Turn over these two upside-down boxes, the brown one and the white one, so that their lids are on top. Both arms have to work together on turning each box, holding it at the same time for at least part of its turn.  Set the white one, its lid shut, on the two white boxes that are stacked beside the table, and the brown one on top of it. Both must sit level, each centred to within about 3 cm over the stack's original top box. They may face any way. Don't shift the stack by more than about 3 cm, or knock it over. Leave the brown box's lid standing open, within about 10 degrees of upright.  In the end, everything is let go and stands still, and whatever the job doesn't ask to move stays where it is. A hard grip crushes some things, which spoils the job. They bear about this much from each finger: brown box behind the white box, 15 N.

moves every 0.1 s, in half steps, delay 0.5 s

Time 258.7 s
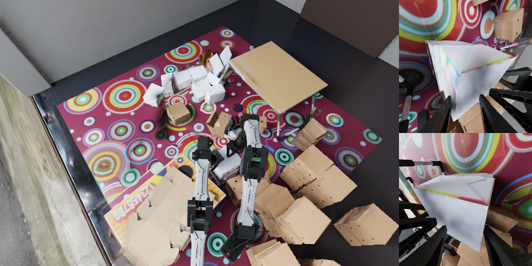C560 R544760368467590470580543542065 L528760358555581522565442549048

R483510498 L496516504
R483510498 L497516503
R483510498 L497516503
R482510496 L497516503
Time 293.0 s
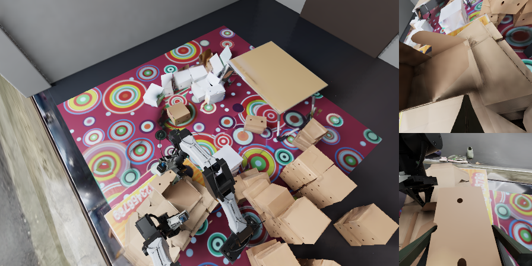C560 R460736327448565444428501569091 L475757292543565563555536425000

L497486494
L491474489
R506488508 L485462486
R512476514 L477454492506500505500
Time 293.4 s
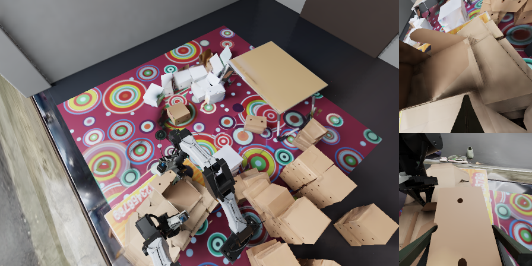C560 R460736327448564444428502569091 L474758292542566562555536425000

R513466524 L472448498510496504500
R514466532506500505500 L472446498511492500500
R516474532504510507500 L474446498511482488540
R516476529502518507500 L479444499514476480540
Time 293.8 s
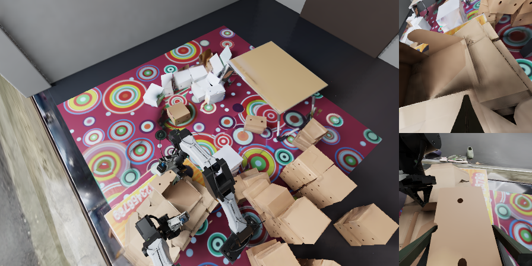C560 R460736327448564443428502569091 L475757290543567560556533424000

R520472522499532510500 L483442500515470473540
R526456513499542513500 L490446496513468466540
R531438502495548514495 L494452495510466460536
R531434496491550516495 L497454494509466459516
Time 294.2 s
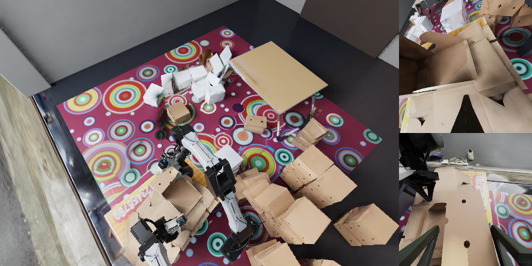C560 R463729329448564444428503570091 L472752287540567563558534426008

R532444492486550515495 L497452497509466459500
R535456489483552515495 L497452497509464456500
R538460486482552513495 L496454499507464455500
R539460482481552515495 L497458500506464453500
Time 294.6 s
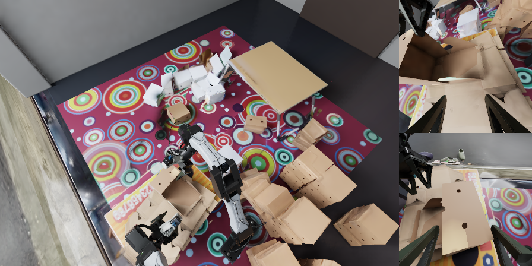C560 R467729333438563454439498579090 L468743286535559573571534438074

R540464480479550516495 L497460500506464453500
R542470479478550515495 L497462500504464452500
R540478475478550515495 L497464503503464450500
R539484473478550515495 L496466507503464450500
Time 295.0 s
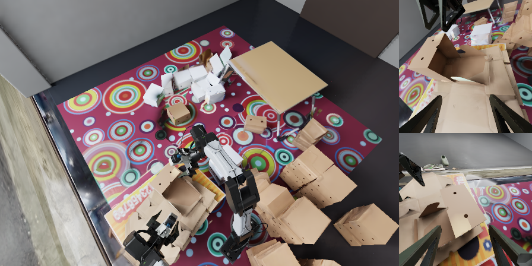C560 R473723334423558473461492592083 L467736286529549582584528454083

R535496469476552513495 L499478516502464452500
R532510469476552513495 L503488523502462452500
R522524471475554512495 L508508529500460450500
R512534473475556512495 L505522530497458451500
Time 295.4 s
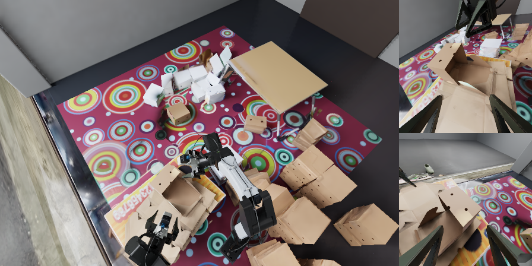C560 R479719333414550493487490599076 L465728287520539590594517471083

R504538476475552512495 L502534527496458452500
R501538482476548511495 L495532523496460458500
R503532491480544509495 L491528519498462465500
R504522501485534505495 L485524510496470475500
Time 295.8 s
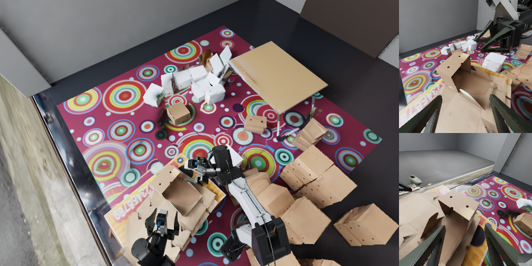C560 R484717328410541514511492599068 L466721290512530595599503486083

R506516503490530505495 L483522503495478482500
R503512503495528506495 L483518500494486489500
R501514496496526507495 L490512502496492493500
R503514497495528506495 L493512502497494494500
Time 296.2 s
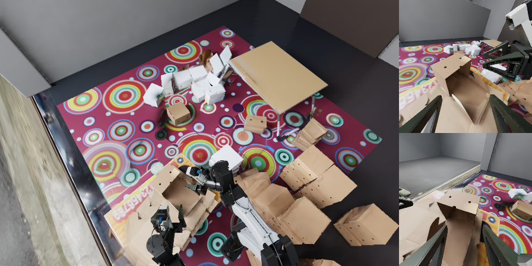C560 R484722323412537530532499595061 L470723295504527596599485500083

R503514497495528506495 L496510502498496496500
R506508503497524506500 L496508502
R507502507499518504500 L500506500
R507500507500512503500
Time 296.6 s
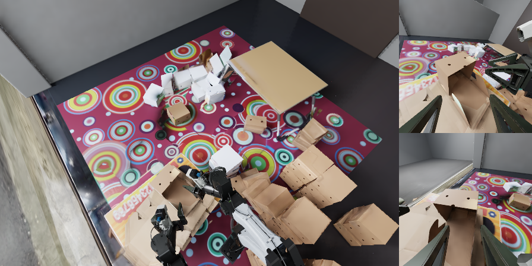C560 R484725321416536539543504590054 L469724296497527596597478509083

R504498504502508504500
R501498501502506504500
hold
hold
